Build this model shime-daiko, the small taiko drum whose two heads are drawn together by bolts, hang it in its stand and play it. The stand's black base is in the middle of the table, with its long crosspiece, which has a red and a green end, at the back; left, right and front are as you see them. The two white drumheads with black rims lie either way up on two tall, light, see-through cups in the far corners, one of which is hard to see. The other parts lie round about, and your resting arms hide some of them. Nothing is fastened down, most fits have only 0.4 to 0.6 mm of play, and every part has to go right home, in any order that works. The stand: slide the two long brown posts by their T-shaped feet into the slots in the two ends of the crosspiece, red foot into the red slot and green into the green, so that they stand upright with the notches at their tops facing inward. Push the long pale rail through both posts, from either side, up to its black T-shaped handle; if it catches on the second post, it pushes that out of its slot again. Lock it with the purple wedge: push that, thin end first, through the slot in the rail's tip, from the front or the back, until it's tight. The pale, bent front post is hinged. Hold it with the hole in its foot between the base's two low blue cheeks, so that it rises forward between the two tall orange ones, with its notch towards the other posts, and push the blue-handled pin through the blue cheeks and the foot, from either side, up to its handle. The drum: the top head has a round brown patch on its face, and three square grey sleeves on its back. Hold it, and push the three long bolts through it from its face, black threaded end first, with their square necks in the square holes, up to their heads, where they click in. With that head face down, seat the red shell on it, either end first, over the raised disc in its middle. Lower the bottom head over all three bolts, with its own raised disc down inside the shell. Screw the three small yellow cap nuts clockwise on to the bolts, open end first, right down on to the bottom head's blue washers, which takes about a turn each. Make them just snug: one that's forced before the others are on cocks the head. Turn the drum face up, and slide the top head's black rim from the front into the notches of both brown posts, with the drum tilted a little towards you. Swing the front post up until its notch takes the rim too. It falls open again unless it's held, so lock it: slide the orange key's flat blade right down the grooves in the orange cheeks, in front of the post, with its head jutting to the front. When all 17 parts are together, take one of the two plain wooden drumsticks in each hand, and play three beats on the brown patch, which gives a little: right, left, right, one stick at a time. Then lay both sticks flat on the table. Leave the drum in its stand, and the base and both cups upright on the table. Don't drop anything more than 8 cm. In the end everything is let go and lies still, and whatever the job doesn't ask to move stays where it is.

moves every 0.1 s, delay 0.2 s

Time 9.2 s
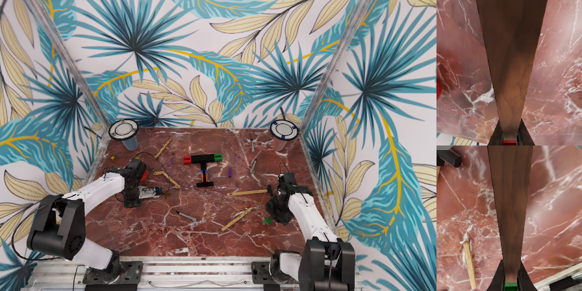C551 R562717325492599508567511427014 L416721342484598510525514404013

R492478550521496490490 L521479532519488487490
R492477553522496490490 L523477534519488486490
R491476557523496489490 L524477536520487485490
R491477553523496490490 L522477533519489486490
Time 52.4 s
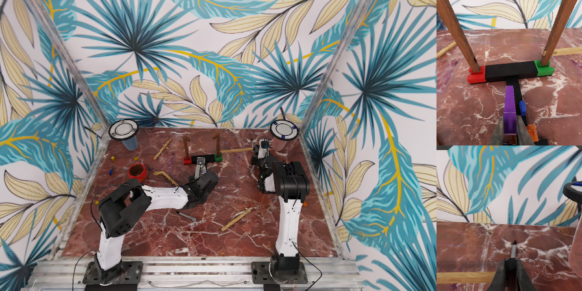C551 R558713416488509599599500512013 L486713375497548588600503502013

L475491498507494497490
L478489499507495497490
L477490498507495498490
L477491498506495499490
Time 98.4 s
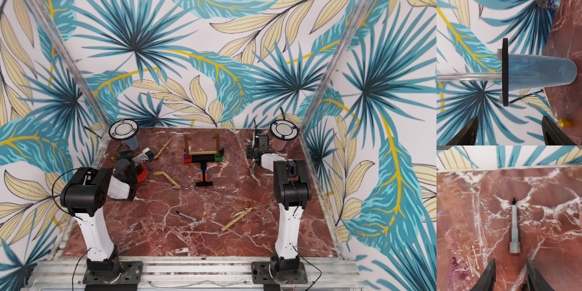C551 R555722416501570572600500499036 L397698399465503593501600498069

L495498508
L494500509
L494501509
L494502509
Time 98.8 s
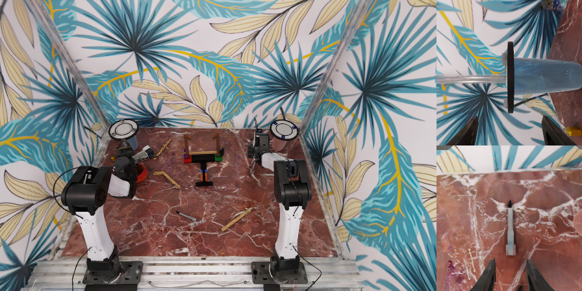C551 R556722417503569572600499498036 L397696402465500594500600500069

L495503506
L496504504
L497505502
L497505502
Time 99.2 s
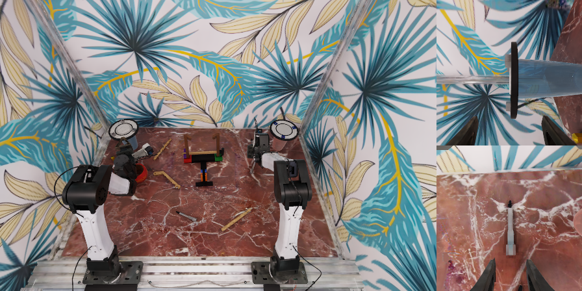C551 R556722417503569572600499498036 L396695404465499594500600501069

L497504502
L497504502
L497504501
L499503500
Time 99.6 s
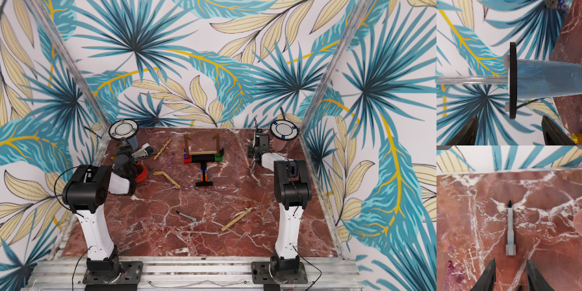C551 R556722417503569572600499498036 L396696404466500594500600501069

hold
hold
hold
hold
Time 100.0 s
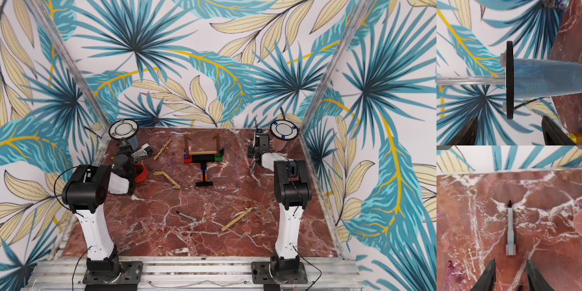C551 R556722417503569572600499498036 L395697405466501594500600499069

R500511504 L498500505
R500520508500501500500 L496500510
R500519509 L496499510
R500514512 L495500511
R500504516505501501500 L496500510
R500499518507501501500 L497501510
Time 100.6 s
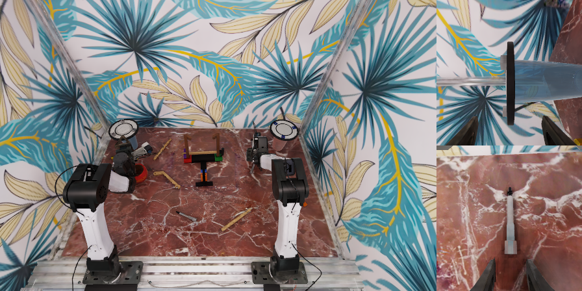C551 R556730416503573568600498498036 L394696407466500594500600500069

R500499513505501501500 L496501510
R500499507503500500500 L496501510
R500499505 L496501511
R500499504 L497501507
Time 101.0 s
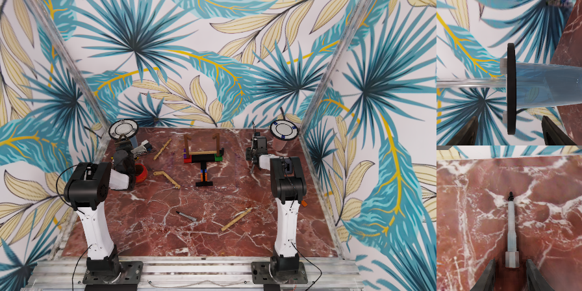C551 R556731419503570571600499498036 L393696410466500594500600500069

R500499504 L497501506
R500499503 L497501507
R500499503 L496500509
R500499502 L496500509
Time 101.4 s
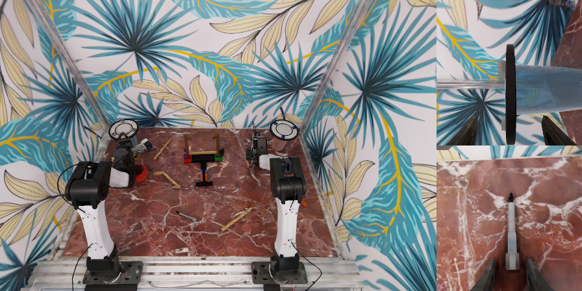C551 R556731420503570571600499498036 L393697413466501594500600499069

L497500505
L498501502
hold
hold
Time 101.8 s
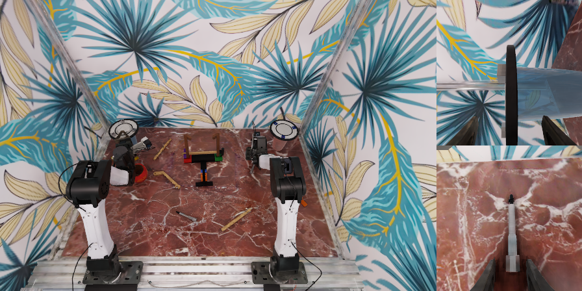C551 R556731420503570572600499497036 L392696415466501594500600499069

hold
R500499500500500500463 L499500501500500500460
R500499500500500500463 L499500501500500500460
R500499500500500500484 L500500501500500500460
R500499500500500500486 L500499500500500500469
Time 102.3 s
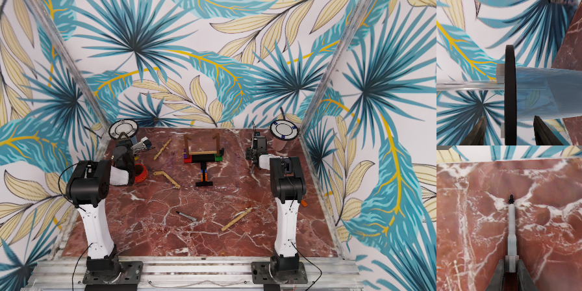C551 R556731420503570572600499498015 L392697415466501594500600499041

R500499500500500500486 L500499500500500500478
R500499500500500500486 L500500500500500500491
L500500500500500500491
L500499500500500500491
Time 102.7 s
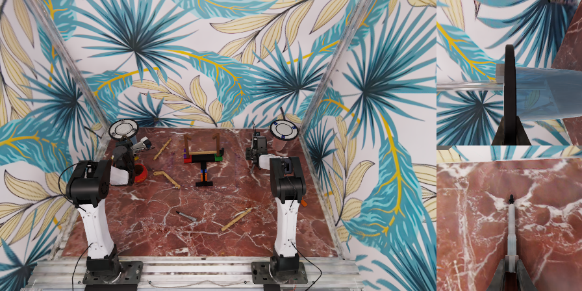C551 R556731420503570572600499498014 L392697415466501594500600499009

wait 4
R500484500 L500494500
R500470500 L500488500
R500460500 L500485499
R492454489501496503490 L500481499
R484450480501491505490 L500476499
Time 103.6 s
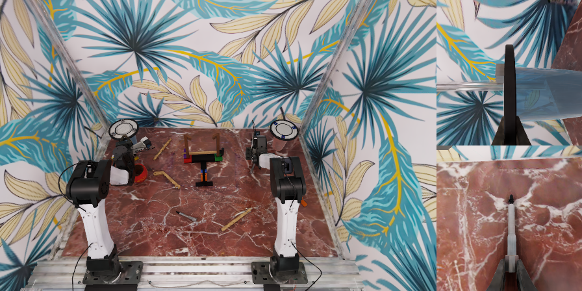C551 R556731420503571570600499498014 L392697416466501594500600498009

R478452471501487506490 L500472499
R480468472499488506490 L500473499503500500491
R478476468497486506490 L500468499504500500491
R476479465496485506490 L500463499506500500491
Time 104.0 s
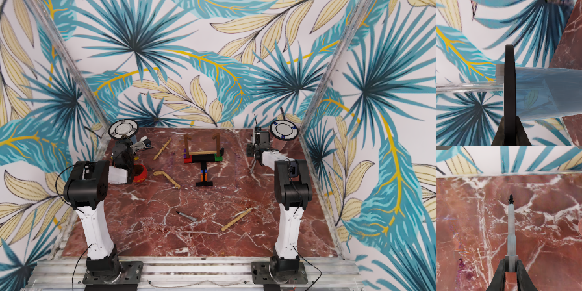C551 R554718416497570571600502503014 L392696415466505594500600495009

R473475459496483507490 L500458499506500500491
R476474468498485506490 L500459500507500500491
R474472468499485507490 L500457500508500500491
R473474465498484507490 L500457500508500500491
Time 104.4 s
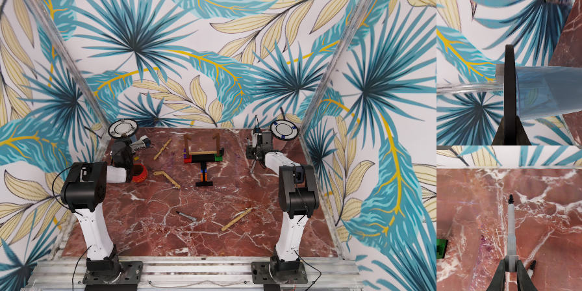C551 R549712408485572568599508514014 L392694415466508594500600492009

R470475458496482508490 L500456499507500500491
R475478465497484506490 L500457499508500500491
R474477465497484507490 L509455491505500496491
R473478461497483507490 L518456484502500492491
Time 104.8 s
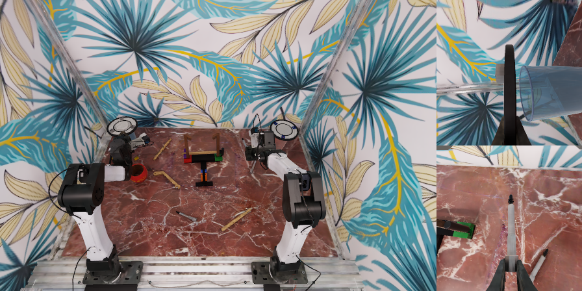C551 R543705400473572564596514525014 L392690416466508594500600492009

R471477455496482508490 L526455477499500489491
R475479462497484507490 L524464480500500490491
R474478462497484507490 L524476478497499489491
R474479459496483507490 L520487476493498488491
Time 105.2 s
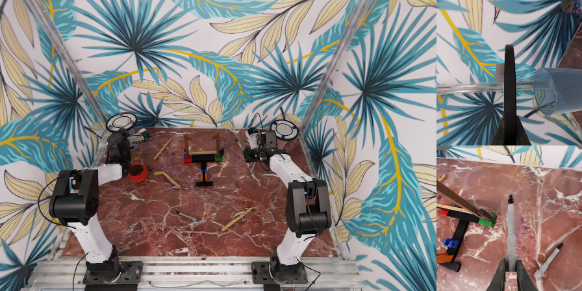C551 R538698393461571559591519537014 L396679413468510594506599491009

R471476454495481508490 L522486472491498486491
R475478461496484507490 L519481476495498489491
R475477460496484508490 L519477476496497488491
R474475459496483508490 L519476476495497488491
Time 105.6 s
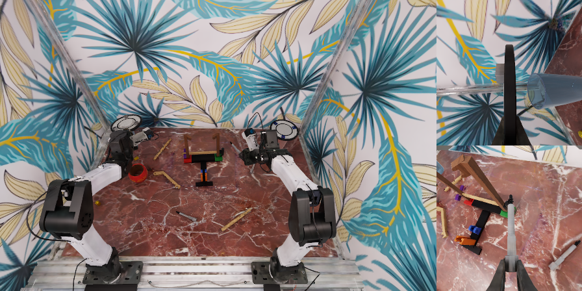C551 R532692384451570552585525547014 L403676407471522593515597482009

R472469456497481509490 L523472474494497486491
R476470464498484509490 L518470478498497489491
R476468463499484509490 L518470477498497488491
R475469460497483509490 L518474475496496488491
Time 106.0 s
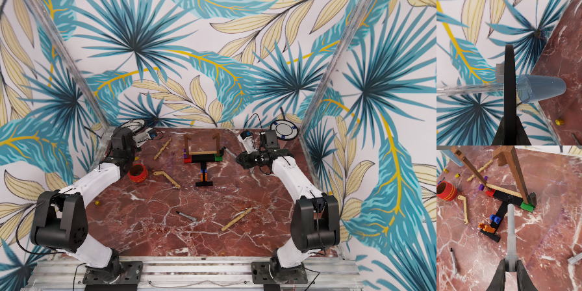C551 R526687375441569542577531556014 L410673401474533591525593473009

R472468454497481510490 L522474472494497487491
R476471461498484509490 L518473477497497489491
R484479470498489507490 L518472474496496488491
R490486480498493505490 L521474471494496487491
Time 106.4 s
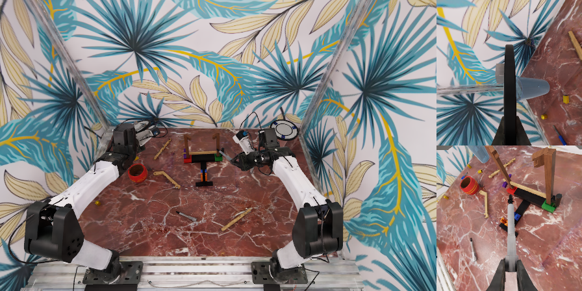C551 R520680368433566533567536564014 L417668395478543588535587466009

R493490485498495504490 L524475471493497486491
R493490487499495504490 L527473468493497485491
R493490488500495504490 L527474466491496485491
R493490488500495504490 L526478467491497485491
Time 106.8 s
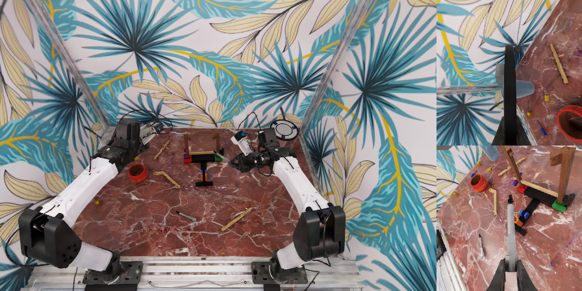C551 R519678364430565529564538566014 L425662389484552584545580460009

R495491490501496504490 L530485467490497485491
R497493493501497503490 L533495469489497485491
R498496496 L534500472488498486491
R499501498 L537509479488498486491
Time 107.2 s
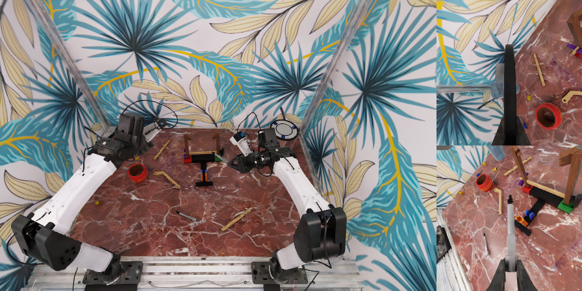C551 R517676362428563527561540569014 L435655381491560579556569454009

R500503500 L537516483487498485491
R501503500 L535518486488498486491
R501503500 L537519488489498485491
R501503500 L539518490490498484491
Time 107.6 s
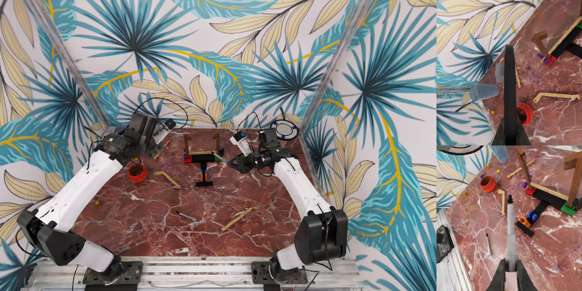C551 R517675361426562527559541570014 L447657376500570571565554446009

R501503500 L538516492491498485491
R501503500 L540517494490499485491
R501503500 L541518495490499484491
R501503500 L538517495491499485491
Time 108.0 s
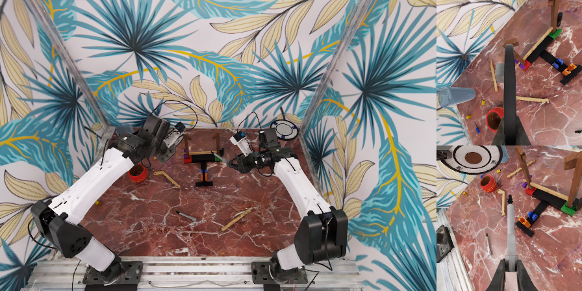C551 R517675361426562527559541570014 L458664373510577563571538441009

R501503500 L540517495491500484491
R501503500 L543517497491500483491
R501503500 L542515499492500483491
R501503500 L543514499493500484491
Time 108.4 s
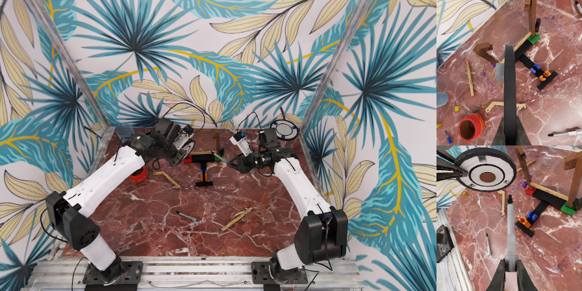C551 R517675361426562527559541570014 L468672372520583553576521438009

L540511499494500484491
L538508499496500485491
L533506500497500487491
L526505500498500490491
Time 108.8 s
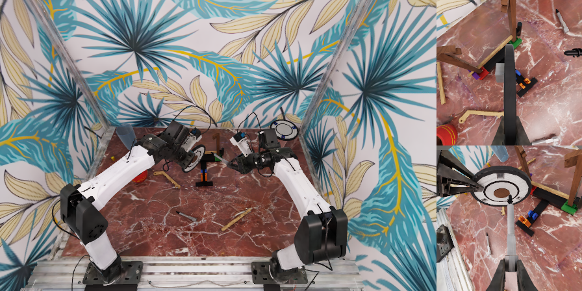C551 R517676361426562526559541569014 L478679371530584545578505437009

L518503499499501494491
L512501499500501496491
R496500504 L509500499
R493500506 L508500499
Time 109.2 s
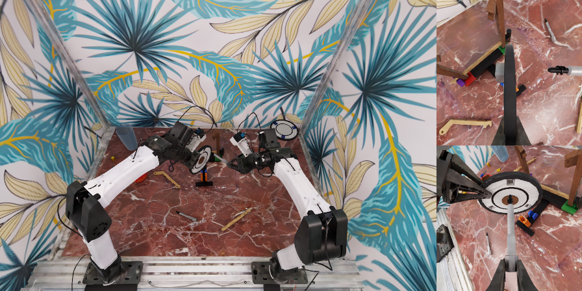C551 R517676361426562526559541569014 L483680371537583542578497438009

R492501508 L508500499
R492500510 L507500499
R493499512 L506501499
R492496513 L504502499
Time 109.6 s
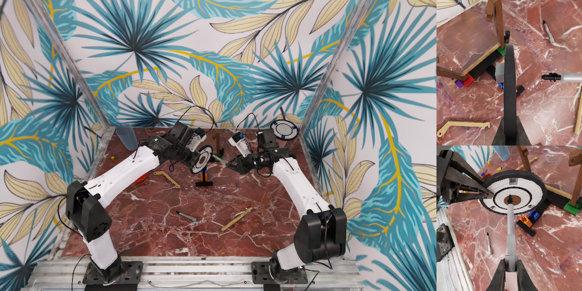C551 R516677361426563525558541570014 L484680371538582542578496438009

R491494515502502500490 L501503499
R493493514502503500490 L499503499
R495494513502503500490 L499503499
R498494511502503499490
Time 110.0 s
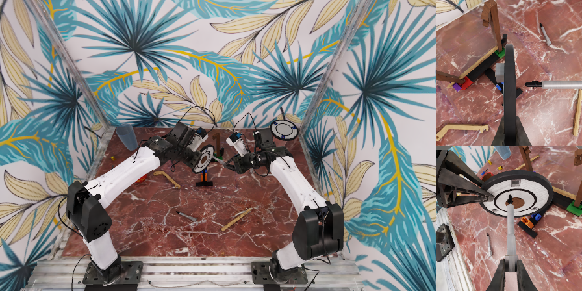C551 R513678362426563523558542570014 L486680371539581543578496437009

R498494510502502499490
R498494509502502499490
R498495508
R499497506
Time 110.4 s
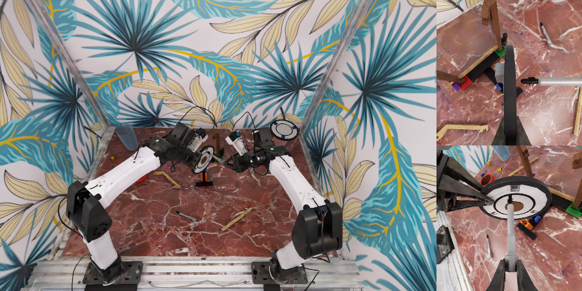C551 R513677363426563524558542570014 L486680371539582543578496437009

R500498505
R500499503
R500499502
hold
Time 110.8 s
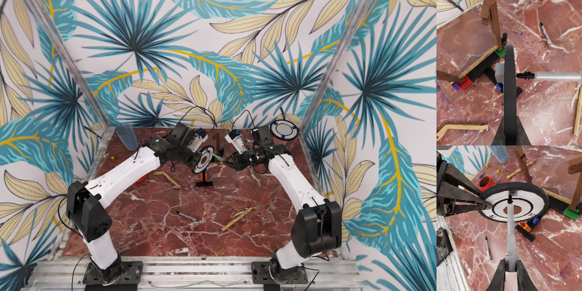C551 R513676365427563526560541569014 L486680371539582543578496437009

hold
hold
R499500500
R499502500500501499490
R499502500
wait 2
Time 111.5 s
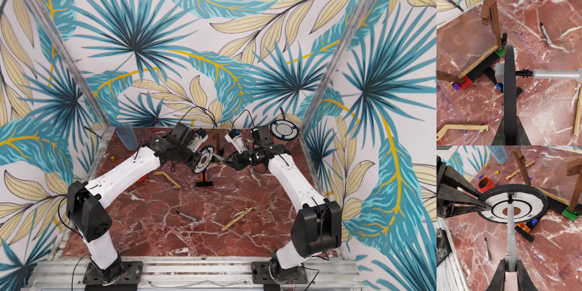C551 R512676365427563527560540569014 L486680371539582543578496437009

hold
hold
hold
hold
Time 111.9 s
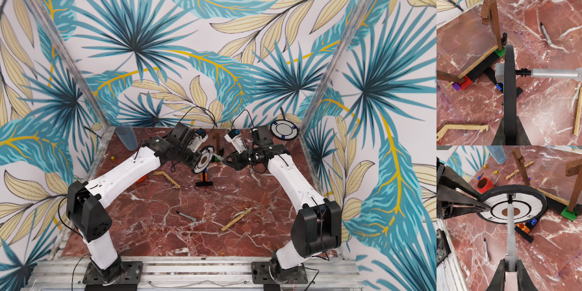C551 R512676365428564527561540569014 L486680371539582543578496437009

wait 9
L502500497498501499491
L504500495497502497491
L507499494497503496491
L509497493497504495491
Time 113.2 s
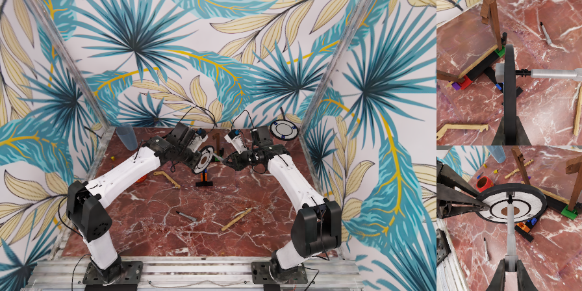C551 R512677365428564527561540568014 L486680371539582542578495437009

L507497494497503496491
L508497494497504495491
L508497493497504495491
L507497494497503496491
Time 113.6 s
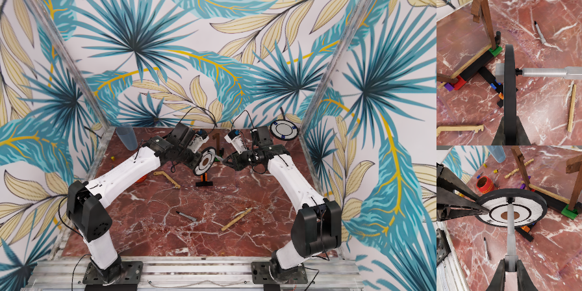C551 R513677365428564527561540568014 L487680369543582539576491435009

R500498500 L507497495498503496491
L507497495498503496491
L507497495498504496491
L507497495498504496491
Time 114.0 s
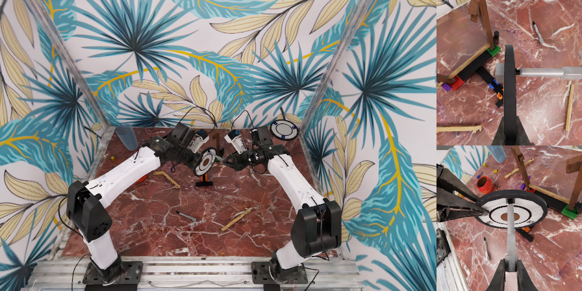C551 R513677365428564527561540568014 L488680369543582538576490435009

L507497495498504496491
L506497495498503497491
L506497495499503497491
R499499501 L506498496499503498491
R499498502 L506498497500503498491
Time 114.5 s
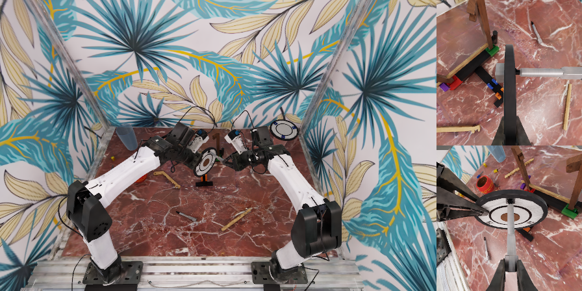C551 R513677365428564527561540568014 L488680369545582537575488435009

R499498502 L505498497
R499498502 L505497497
R499498502 L505497497
R499498502 L505497497
R499498502 L505497497
R499498502 L499498502502500501491
R499498502 L495499506504498503491
R499498502 L492499509505496505491
R499498502 L491499509505496505491
R499498502 L491499509505496505491
R499498502 L492499509505496505491
R499499501 L492499509504496505491
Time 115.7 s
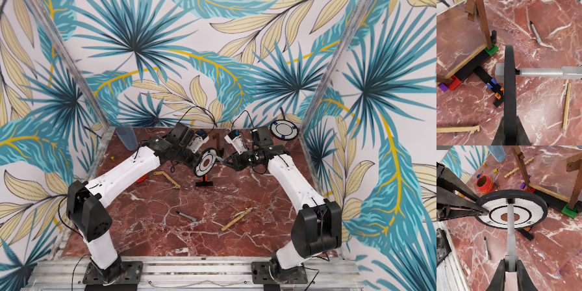C551 R513677365428564526561540568014 L488680369545582536575488435009

R498500501 L492499509504495505491
L492499509504495504491
L492499508504495504491
L494499505502497502491
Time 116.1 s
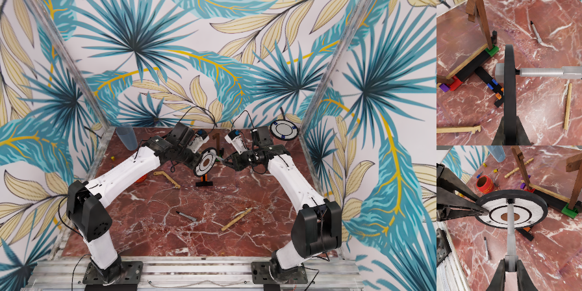C551 R513677365428564527561540568014 L488680369544582537575489434009

L497500502500499500491
R499502498 L498500500
R499502498 L500499497497501498491
R499502498 L503499495497502497491
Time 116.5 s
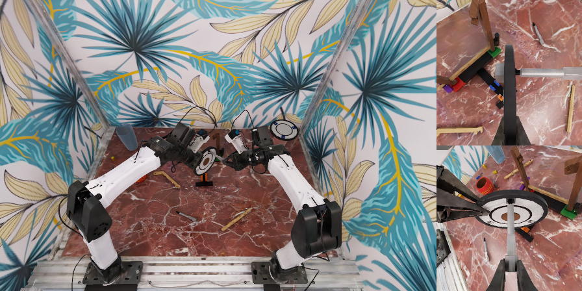C551 R513677365428564528562540568014 L488680370543581539575491435009

R499502498 L504499495496502496491
R499502498 L503499495496502496491
R499501498 L503499495496502496491
R499502498 L504499495496502496491
R499502498 L504499495496502496491
R500501498 L504499495496502496491
L504499495497502496491
L505498495498502497491
L505498496498502498491
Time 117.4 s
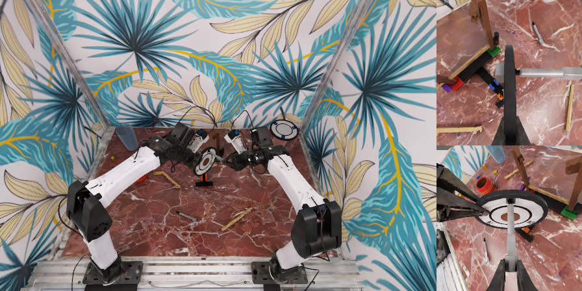C551 R512677365428564527561540568014 L488680369544581538575490435009

L504498496
L504498496
L504498496
L504498497
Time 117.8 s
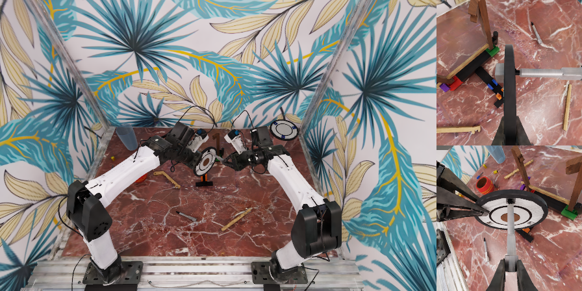C551 R512677365428564527561540568014 L488680369545581537575488435009

L504498498
L504498498
L504498498
L498499503503499502491
L494500506504497504491
L492500508505496505491
L492500508505496505491
L492500508505496505491
R500502500499500499490 L492500508505496505491
R500503500 L492500508505496505491
R500503500 L492500508505496505491
R500503500 L492500508505496505491
R500503500 L495500506503498503491
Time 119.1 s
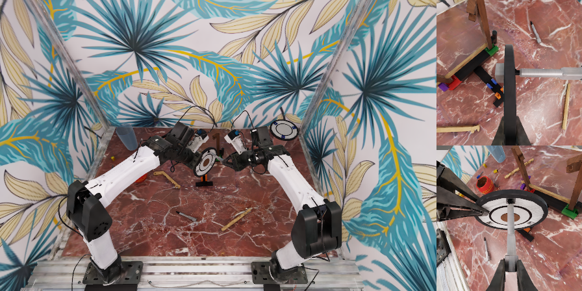C551 R512677365428564527561540568014 L488680369545582536575488435009

R500503500 L497499504502499501491
R500502500 L499499502
R500502500 L501499500500501498491
R500502500 L503498498499502497491
